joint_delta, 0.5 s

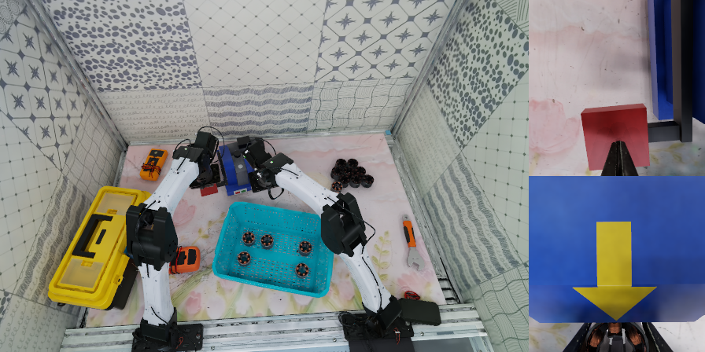R joints 37 136 125 -55 10 22, 468 5 89, 40 10 -91, 21 -98 -1, 43. L joints -16 121 109 -61 -8 -22, 467 198 115, 29 5 -96, 13 -99 -1, 2. Camera -108 22 995, 56 -2 -83, -6 -100 -1

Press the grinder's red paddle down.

R497501486521498492489 L501499472527500501499
